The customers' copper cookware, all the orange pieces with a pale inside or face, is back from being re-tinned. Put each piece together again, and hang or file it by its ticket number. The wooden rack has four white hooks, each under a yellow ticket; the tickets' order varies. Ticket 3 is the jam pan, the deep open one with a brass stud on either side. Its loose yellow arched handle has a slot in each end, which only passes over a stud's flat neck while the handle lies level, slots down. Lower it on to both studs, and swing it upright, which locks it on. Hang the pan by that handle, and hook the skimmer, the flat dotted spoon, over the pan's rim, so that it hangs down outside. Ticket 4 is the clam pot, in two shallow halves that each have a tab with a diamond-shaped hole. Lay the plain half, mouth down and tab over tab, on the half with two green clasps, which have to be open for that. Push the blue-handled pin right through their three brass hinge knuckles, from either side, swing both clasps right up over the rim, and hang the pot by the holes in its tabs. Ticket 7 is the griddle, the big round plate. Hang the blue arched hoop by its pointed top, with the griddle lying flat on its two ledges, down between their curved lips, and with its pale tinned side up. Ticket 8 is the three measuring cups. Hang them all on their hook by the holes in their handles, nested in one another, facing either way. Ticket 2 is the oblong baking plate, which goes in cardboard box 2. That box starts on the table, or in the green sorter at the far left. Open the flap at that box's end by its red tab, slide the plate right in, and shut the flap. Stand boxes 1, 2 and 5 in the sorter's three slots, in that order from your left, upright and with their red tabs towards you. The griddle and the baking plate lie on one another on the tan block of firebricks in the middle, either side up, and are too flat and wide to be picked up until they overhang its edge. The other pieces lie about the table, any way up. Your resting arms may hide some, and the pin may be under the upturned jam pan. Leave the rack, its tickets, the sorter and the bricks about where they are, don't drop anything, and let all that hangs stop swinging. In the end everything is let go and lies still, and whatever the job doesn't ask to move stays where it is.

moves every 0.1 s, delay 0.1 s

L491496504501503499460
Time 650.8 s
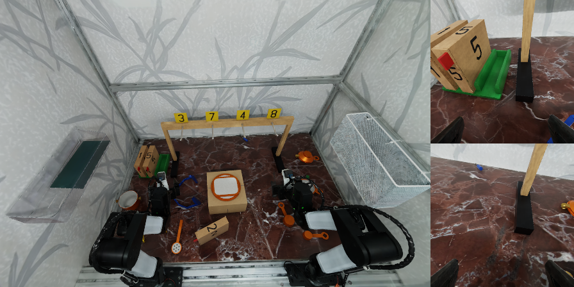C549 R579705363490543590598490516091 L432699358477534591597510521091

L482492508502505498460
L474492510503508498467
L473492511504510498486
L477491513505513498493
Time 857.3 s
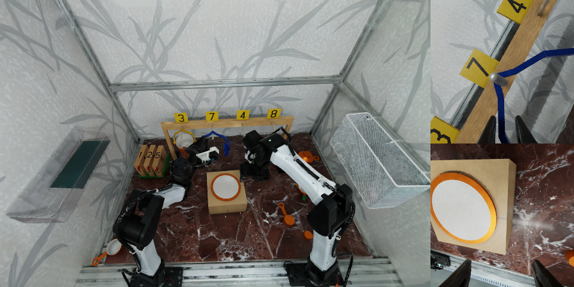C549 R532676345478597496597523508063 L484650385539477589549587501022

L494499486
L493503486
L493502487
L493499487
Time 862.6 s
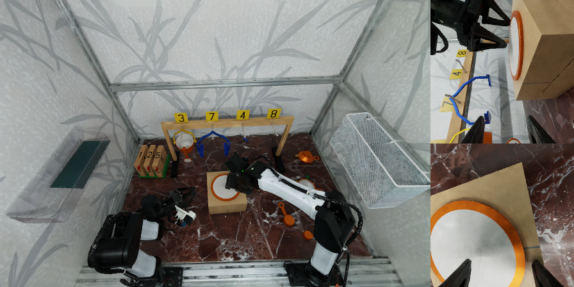C549 R519691346484594529596522482063 L472684339582506556494600499046

R500502499 L505514493496504502500
R500502499 L504513495496503502500
R500502499 L503513496495503501500
R500502499 L504512496495503501500
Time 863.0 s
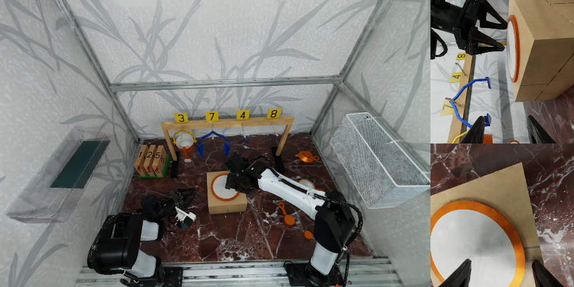C549 R519691346484594529596522482063 L472685338583506555493600500046

R500502499 L503512496495502501500
R500502499 L503510497496502501500
R500502499 L502508498497501501500
R500502499 L501505499
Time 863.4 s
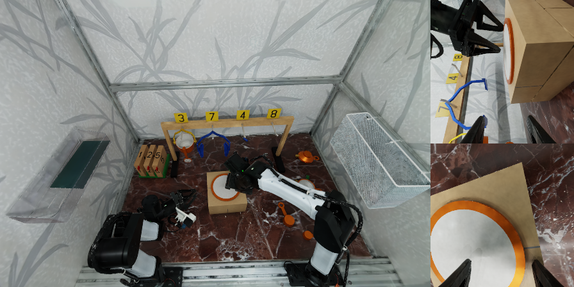C549 R519691346484594529596522482063 L473688337584509554492600497046

R500502499 L501502499
R500502499
R500502499
R500502499
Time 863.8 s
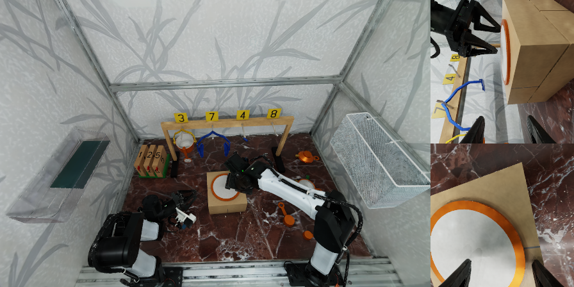C549 R519691346483594529596522482063 L473688337584510554491600496046

R500502499
R500502499
R500503499
R500505499
R496505500
R492505501
R488505502
R483505503
R478505504
R475505503
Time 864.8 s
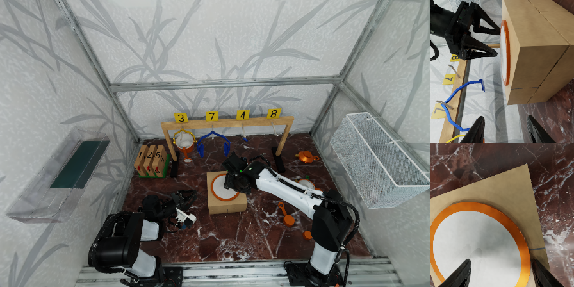C549 R517691347485594530596521482063 L473688337584510554491600496046

R473505503
R471505503
R471506502498499502500
R471506501497499502500
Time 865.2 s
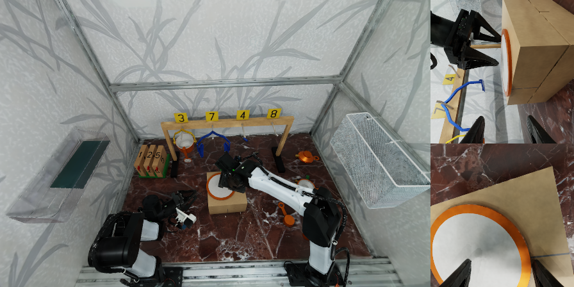C549 R511691349486594531596520482063 L473688337584510554491600496046

R500500500500500500500
R500500500
R505500498
R503501497
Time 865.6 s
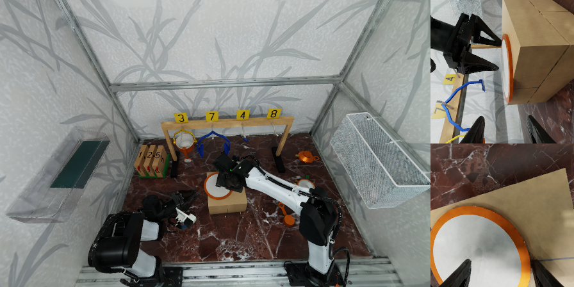C549 R509691350485593533596521482063 L473688337584509554491600496046

R504501497
R500501497
R496501498
R493501498
R490501499
R487501500
R484500500
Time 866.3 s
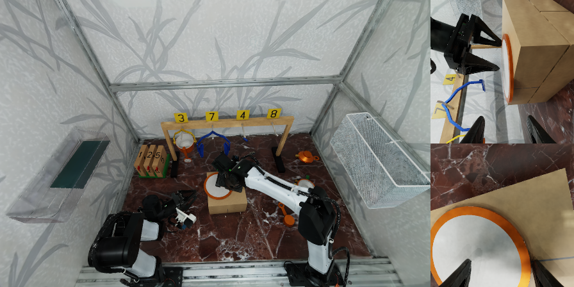C549 R509691350487594532596520481063 L473688337584509554491600496046

R485500500
R488500499
R494489497
R499478495
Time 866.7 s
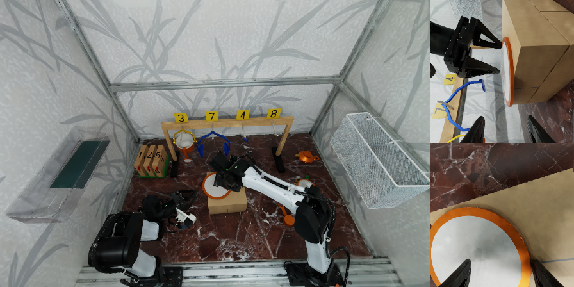C549 R508691350488594532596519481063 L473688337584509554491600496046

R510466494
R521456494
R533454494
R542452494503499503500
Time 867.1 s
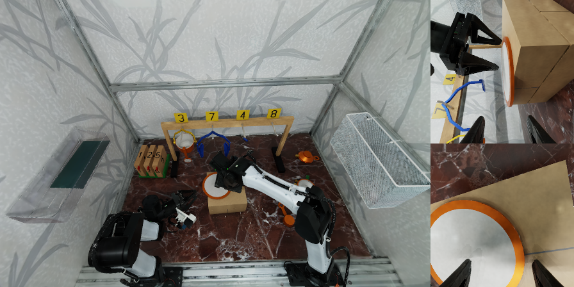C549 R511688348489595528597517480063 L473688337584509554491600496046

R546456494504499503500
R535467494503498502500
R527475494502497502500
R523480494502496502500
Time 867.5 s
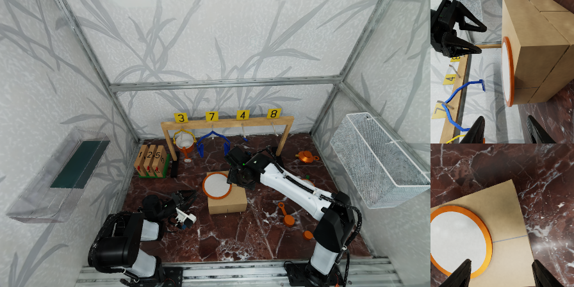C549 R523681347488595530596518479063 L473688337584509554491600496046

R523481494502497502500
R521477497503497503500
R516475498504497503500
R513476498504497503500
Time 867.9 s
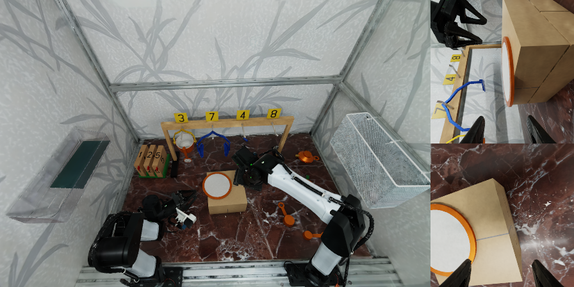C549 R529681345489595528596517479063 L473688337584509554491600496046

R511478498504497503500
R511479498503498503500
R512479498503498503500
R512479498504498503500
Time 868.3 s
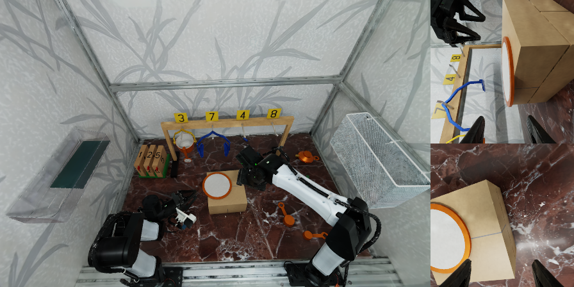C549 R532680345489595528596518480063 L473688337584509554491600496046

R509480498504498502500
R506479499504498503500
R503480500504498503500
R503480500504498503500
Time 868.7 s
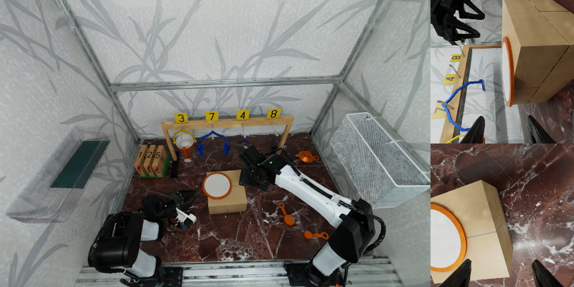C549 R534680344489595528596517480063 L473688337584509554491600496046

R503480500504498503500
R503480500504498503500
R503482500503499502500
R501488500
